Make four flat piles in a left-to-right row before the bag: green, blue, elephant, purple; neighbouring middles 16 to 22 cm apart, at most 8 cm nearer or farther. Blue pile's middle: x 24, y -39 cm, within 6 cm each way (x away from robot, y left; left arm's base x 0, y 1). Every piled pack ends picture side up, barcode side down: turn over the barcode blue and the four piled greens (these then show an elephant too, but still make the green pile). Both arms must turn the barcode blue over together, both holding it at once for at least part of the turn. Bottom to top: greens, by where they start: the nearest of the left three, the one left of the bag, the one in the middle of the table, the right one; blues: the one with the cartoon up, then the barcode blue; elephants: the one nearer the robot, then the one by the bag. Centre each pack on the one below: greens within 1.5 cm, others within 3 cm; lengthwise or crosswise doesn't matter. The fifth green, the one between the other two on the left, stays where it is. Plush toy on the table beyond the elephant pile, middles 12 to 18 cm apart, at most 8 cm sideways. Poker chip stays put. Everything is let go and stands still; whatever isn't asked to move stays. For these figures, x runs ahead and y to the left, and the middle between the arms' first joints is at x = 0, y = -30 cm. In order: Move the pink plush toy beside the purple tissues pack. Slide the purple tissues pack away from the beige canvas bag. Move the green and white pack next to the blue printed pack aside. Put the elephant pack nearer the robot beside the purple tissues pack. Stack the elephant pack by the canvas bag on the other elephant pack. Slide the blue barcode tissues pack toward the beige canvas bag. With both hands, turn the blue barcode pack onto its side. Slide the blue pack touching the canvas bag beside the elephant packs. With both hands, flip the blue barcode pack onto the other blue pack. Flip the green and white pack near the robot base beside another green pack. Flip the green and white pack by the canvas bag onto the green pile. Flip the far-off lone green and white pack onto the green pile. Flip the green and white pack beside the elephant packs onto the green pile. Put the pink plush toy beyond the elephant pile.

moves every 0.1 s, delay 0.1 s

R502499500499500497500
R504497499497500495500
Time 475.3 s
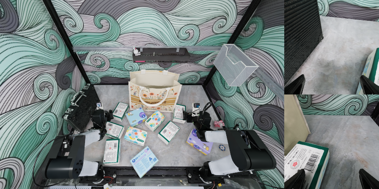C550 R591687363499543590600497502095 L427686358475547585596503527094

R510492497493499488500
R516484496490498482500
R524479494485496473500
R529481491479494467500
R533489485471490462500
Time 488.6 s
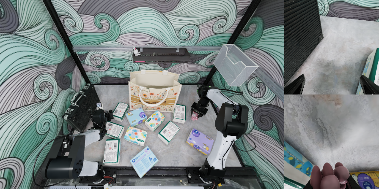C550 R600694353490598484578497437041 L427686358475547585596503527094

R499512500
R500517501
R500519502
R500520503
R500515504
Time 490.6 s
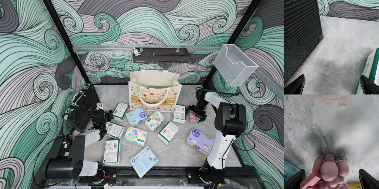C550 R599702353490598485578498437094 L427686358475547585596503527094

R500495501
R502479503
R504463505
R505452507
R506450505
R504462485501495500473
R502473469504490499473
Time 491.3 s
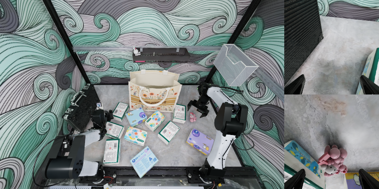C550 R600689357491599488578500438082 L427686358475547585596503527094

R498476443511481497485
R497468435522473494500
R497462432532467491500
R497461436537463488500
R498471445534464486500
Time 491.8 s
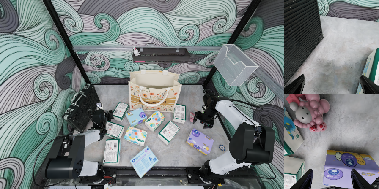C550 R596682325495600503592505462068 L427686358475547585596503527094

R499480452529467485500
R502493471519476488500
R503503486512483490500
R504505499507490493500
R504504505505494495500
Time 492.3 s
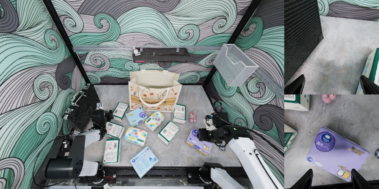C550 R595680309501597524599501490068 L427686358475547585596503527094

R504498508506496496500
R504494509506498497500
R504494508506498497500
R504494507505498497500
R504494507505498497500
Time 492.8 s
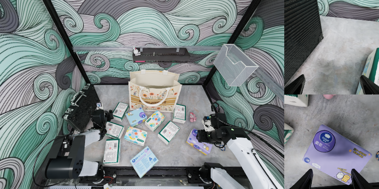C550 R595681309502597525600500492068 L427686358475547585596503527094

R504494506505499497500
R504494506505499498500
R503494506505499498500
R503494506505499498500
R503494506505499498500
R503494506505499498500
R503494506505499498500
R503495506504499498500
R503496504503499498500
R502497503
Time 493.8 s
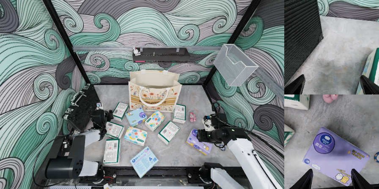C550 R596680310503596527600499493068 L427686358475547585596503527094

R502498502
R502498502
R501498502
R501498502
R501498502
R501498502
R501498501
R501498501
R501498501
R501498501
R502504500501497500500
R503510499501495500500
R504519498501493500500
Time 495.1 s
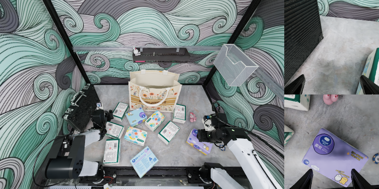C550 R596681310504596528600497495068 L427686358475547585596503527094

R504525497500491501500
R501524500501492501500
R498520503502494501500
R496515501501496502500
R496512498499498502500
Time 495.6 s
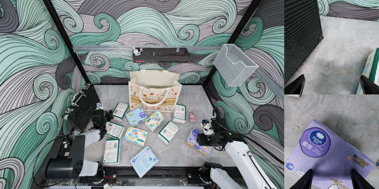C550 R598690308503596527600496501068 L427686358475547585596503527094

R496510495497499502500
R496510493496499503500
R501509497497501502500
R506507501498504501500
R516505509499509501500
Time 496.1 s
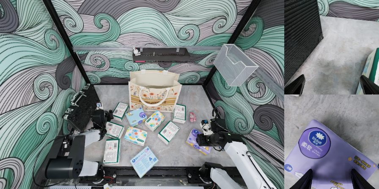C550 R598691309503596528600497501068 L427686358475547585596503527094

R527504517500514500500
R538503523500520499500
R544504525499523499500
R547505525499525499500
R549506525498527499500
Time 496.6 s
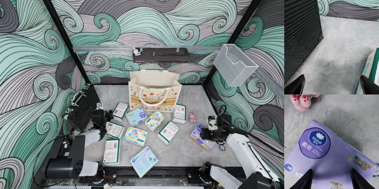C550 R611690318507596528598499479068 L427686358475547585596503527094

R546506522498526498500
R543508518497526498500
R534509510497521499500
R528509505496518499500
R518509498496513499500
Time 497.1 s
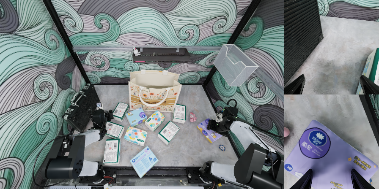C550 R624691328514595527590500456068 L427686358475547585596503527094

R511509495495509499500
R508508493495506500500
R506508492495505500500
R505501494496504500500
R505494496498504500500
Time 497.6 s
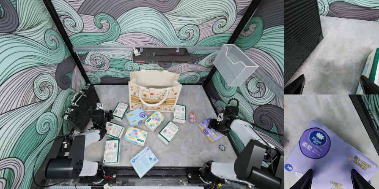C550 R626691329515595526588499452068 L427686358475547585596503527094

R504480496498504500500
R504466496498504500500
R499460497499504501500
R492460497499504501500
R474475492497505504527
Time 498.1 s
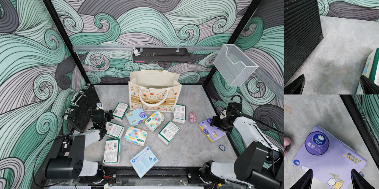C550 R627681329517595526587498450068 L427686358475547585596503527094

R459488490495506506527
R440496488494507507515
R430498487494510506500
R420499485494513505500
R415502483493517504500
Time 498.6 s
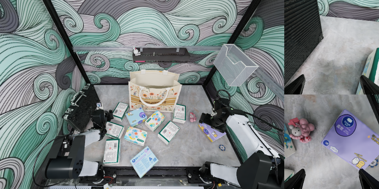C550 R602678329511597522588501452094 L427686358475547585596503527094

R413504481494520501500
R414503483495522499500
R419501489498523497500
R423498493501523496500
R435498494503522495500
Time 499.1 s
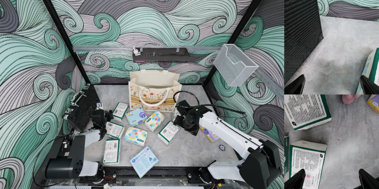C550 R562680323511598515584499446094 L427686358475547585596503527094

R443498494504520495500
R463505497504517495500
R477512499504514494500
R495517502503511495500
R502518506503509496500
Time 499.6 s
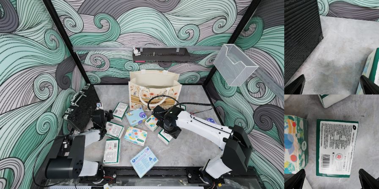C550 R543683321516597516576498436094 L427686358475547585596503527094

R505513506503506497500
R507510503501504496500
R508508501500503496500
R508506500500503496500
R509505499499503495500
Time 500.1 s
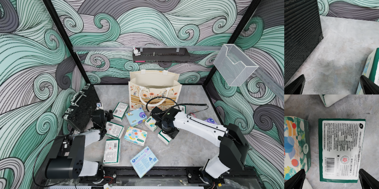C550 R542686323515597519575501434094 L427686358475547585596503527094

R509504499499503495500
R509504499499503495500
R509504499499503495500
R509504499499503495500
R509504499499503495500
R509504499499502495500
R509503499499502495500
R507502498499501496500
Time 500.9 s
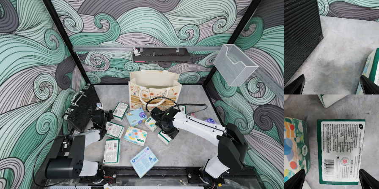C550 R542687323517597519574500432094 L427686358475547585596503527094

R506501498499501497500
R506501498
R505501498
R505501497
R505501497
R505501498
R505501498
R505501498
R505501498
R505501498
R504500498
R503500498
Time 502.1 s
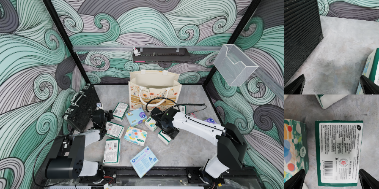C550 R543687322519596518573498432094 L427686358475547585596503527094

R502500499
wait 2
R501500497
R500500494
R501499491
R501499488
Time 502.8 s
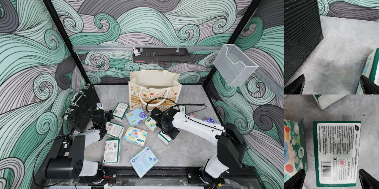C550 R544687322520596518573497431094 L427686358475547585596503527094

R500498489
R499496491
R500495495
R500494496
R500494497
